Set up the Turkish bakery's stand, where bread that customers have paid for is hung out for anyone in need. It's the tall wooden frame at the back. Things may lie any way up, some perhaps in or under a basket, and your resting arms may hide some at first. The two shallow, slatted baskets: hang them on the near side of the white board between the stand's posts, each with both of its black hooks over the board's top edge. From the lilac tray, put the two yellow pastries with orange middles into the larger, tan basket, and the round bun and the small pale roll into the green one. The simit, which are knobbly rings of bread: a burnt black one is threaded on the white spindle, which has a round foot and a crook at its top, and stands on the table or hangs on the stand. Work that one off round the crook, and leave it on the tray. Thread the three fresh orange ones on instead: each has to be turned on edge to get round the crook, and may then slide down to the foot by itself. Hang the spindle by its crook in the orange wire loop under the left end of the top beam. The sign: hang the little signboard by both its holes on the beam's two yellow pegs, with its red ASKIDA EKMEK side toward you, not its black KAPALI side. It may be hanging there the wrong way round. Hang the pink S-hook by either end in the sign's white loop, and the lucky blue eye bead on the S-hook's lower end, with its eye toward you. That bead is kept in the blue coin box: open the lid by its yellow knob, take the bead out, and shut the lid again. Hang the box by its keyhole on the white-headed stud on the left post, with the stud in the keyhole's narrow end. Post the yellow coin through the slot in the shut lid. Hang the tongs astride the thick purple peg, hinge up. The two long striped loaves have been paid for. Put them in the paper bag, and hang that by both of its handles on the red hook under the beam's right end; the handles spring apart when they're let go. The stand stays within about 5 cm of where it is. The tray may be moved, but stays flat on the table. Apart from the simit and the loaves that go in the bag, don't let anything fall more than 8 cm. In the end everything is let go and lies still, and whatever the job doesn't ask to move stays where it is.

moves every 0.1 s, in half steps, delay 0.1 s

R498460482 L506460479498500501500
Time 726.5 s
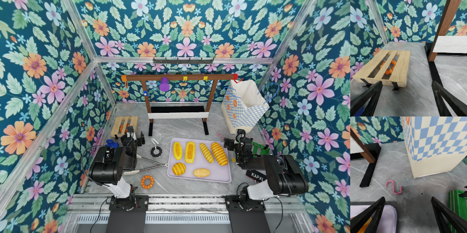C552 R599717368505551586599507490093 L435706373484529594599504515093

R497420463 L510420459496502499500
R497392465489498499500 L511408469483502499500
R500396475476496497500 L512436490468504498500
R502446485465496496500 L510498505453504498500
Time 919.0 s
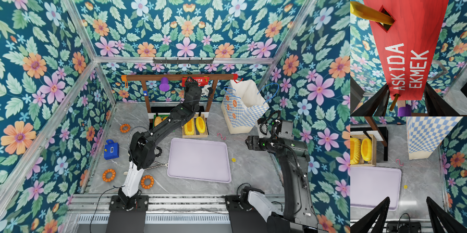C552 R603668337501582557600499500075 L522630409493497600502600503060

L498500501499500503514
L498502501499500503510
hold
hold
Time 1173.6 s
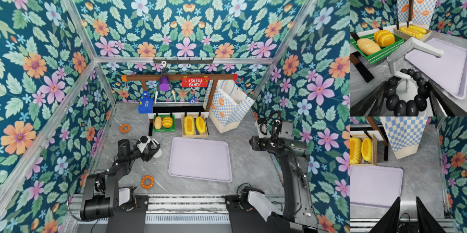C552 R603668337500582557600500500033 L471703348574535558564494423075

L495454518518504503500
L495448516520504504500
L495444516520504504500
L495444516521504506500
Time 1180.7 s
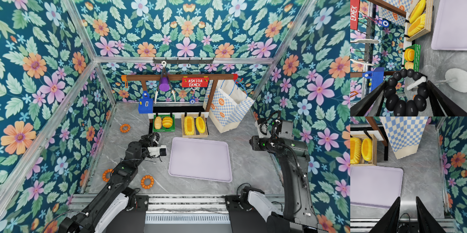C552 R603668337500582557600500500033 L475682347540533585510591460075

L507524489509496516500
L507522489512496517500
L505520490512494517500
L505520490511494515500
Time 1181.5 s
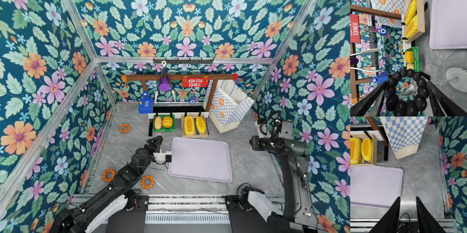C552 R603668337500582557600500500033 L481685343537529588496595470075

L528528483492494494500
L536530487482492483500
L544534494472492471500
L548526500465490463500
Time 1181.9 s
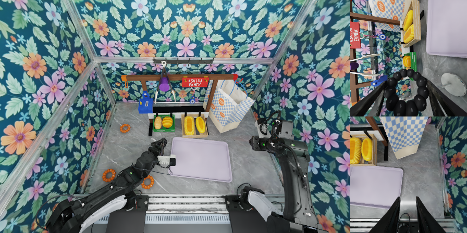C552 R603668337500582557600500500033 L487688340539532586497594467075

L554512504463488455500
L559508500462488453500
L562518497460488452500
L561530493456490455500
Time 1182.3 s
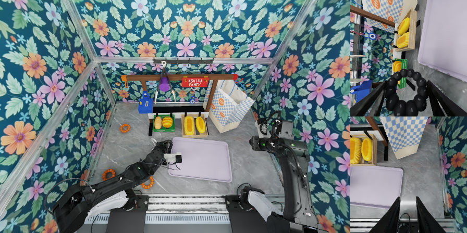C552 R603668337500582557600500500033 L495691341541541581512586450075

L557538495453490456500
L556534497455492456500
L552534500454494454500
L551538503456496453500
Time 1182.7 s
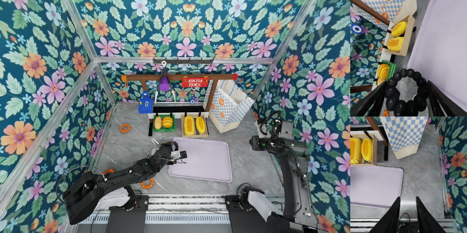C552 R603668337500582557600500500033 L503697341545550574529570435075

L547526504463500455500
L545514503470504457500
L547500502476508457500
L547494502479510459500
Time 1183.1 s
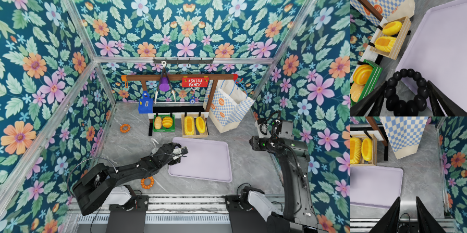C552 R603668337500582557600500500033 L508703343552555565540552424075

L544496501480510462500
L542498501480512464500
L540498500481512466500
L538500501481512466500
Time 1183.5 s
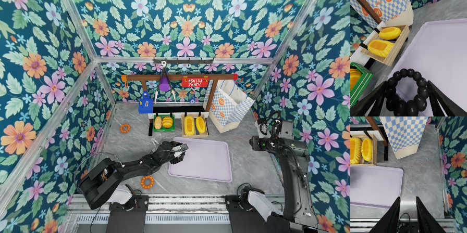C552 R603668337500582557600500500033 L512704344562552559545538419075

L533516506473508467500
L528534514466502467500
L521550519461498470500
L517552514464496473500
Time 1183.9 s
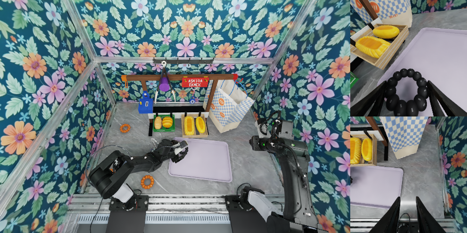C552 R603668337500582557600500500033 L515709347569551552549521415075

L515542508469498476500
L515518502481500479500
L514514498488502483500
L513514496493502485500
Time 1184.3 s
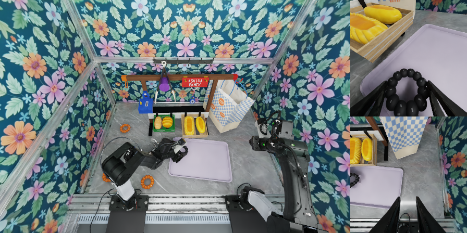C552 R603668337500582557600500500033 L516716350571552547553505415075

L511522494493502490500
L506526492494502494500
L503524491494502495500
L501518489496504495500
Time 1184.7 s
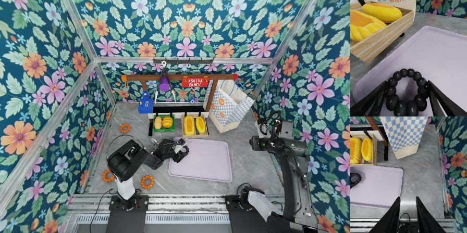C552 R603668337500582557600500500033 L517719351573550547553502415075

L500520487495504497500
L498522486495502497500
L499528484494502500500
L499532484494502500500
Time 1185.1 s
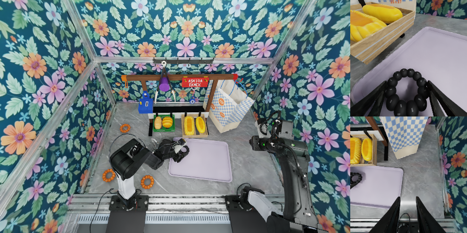C552 R603668337500582557600500500033 L517719351574548547553502415075

L497530482494502500500
L497524482494502500500
L497518482494502500500
L496518480492502500500
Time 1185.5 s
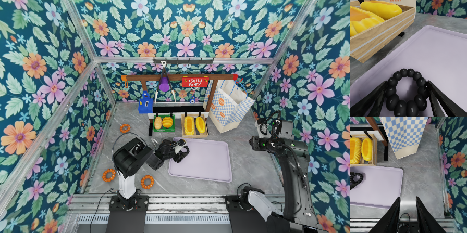C552 R603668337500582557600500500033 L518721352574548547553502415075

L496520480492502500500
L494520481492502500500
L497518482494504500500
L498514486494504500500
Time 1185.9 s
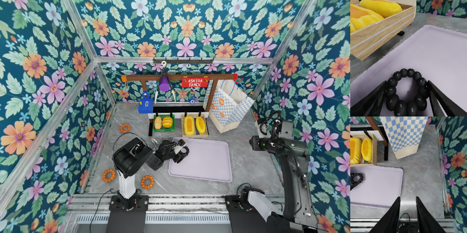C552 R603668337500582557600500500033 L517722351574549547553501415075

L501506491
hold
hold
hold
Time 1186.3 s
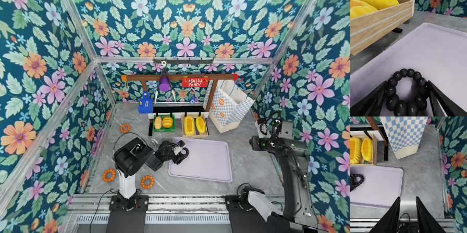C552 R603668337500582557600500500033 L517723349575549545552499414075

hold
hold
L498500501501498502515
L498500501501498502515
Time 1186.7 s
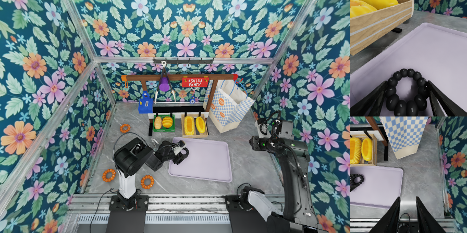C552 R603668337500582557600500500033 L517723349575549544552499414077

L498500501501498502510
L497500503
L497500503
L497500503
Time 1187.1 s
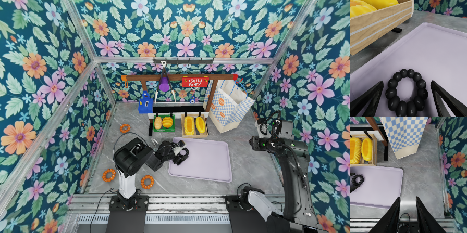C552 R603668337500582557600500500033 L517723349575549544552499414089

L476494483494500506500
L454490462487502511500
L444486448481504512500
L444488442480508515500
L445502433477512520500
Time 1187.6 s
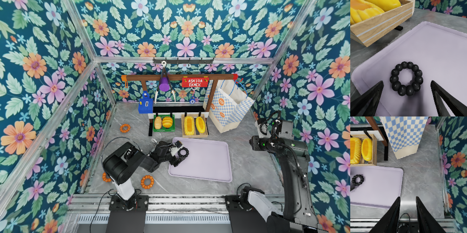C552 R603668337500582557600500500033 L511719345573553544553497415089

L444514423472514525500
L441518420473516527500
L438512417477520534500
L432508410481524540500
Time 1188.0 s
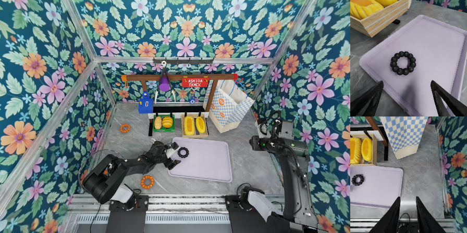C552 R603668337500582557600500500033 L504716338569561538551496414089

L439506419485524538500
L439496421489528539500
L439488425492530542500
L447484437494526535500
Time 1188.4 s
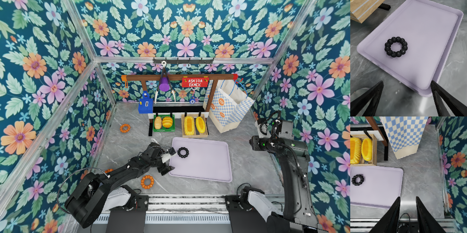C552 R603668337500582557600500500033 L496714327562573529542501409089

L453468444502528533500
L455458445508532533500
L458442448514536531500
L463432449518538530500
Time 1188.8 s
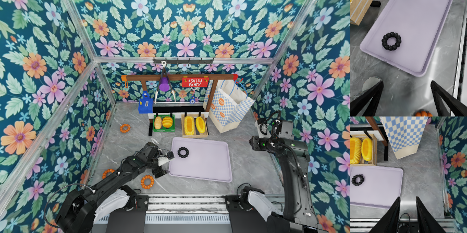C552 R603668337500582557600500500033 L490706321556578526530510405089

L448460441510538537500
L432486431500536546500
L419516435491538551500
L414528441487540552500
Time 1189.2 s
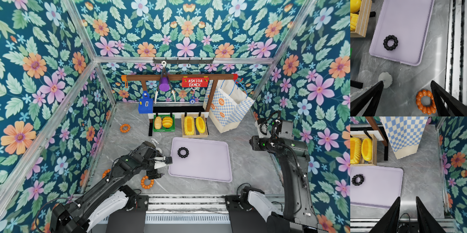C552 R603668337500582557600500500033 L485698315549583525511522403089

L412542454486542548500
L411546465485544545500
L437534472485536532500
L446534469482538522500
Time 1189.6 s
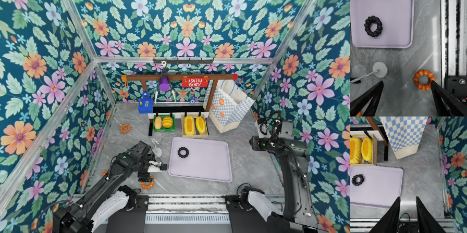C552 R603668337500582557600500500033 L474703312534593515493518402089

L454530466482538516500
L454532466479536513500
L467528462480532509500
L474524456478530503500
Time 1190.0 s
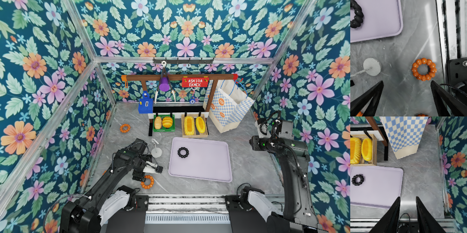C552 R603668337500582557600500500033 L466708312526596507479513403089

L479520454479526498500
L483516453476524497500
L487514454475522495500
L491512452475520493500
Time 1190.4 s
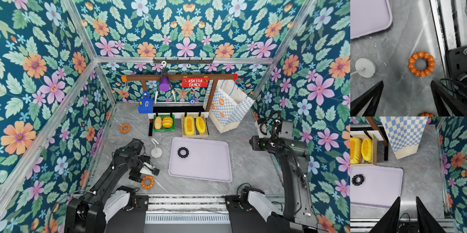C552 R603668337500582557600500500033 L463711311524597502469510405089

L491512452477518493500
L493512452477518493500
L496508453477516493500
L501504456477512493500
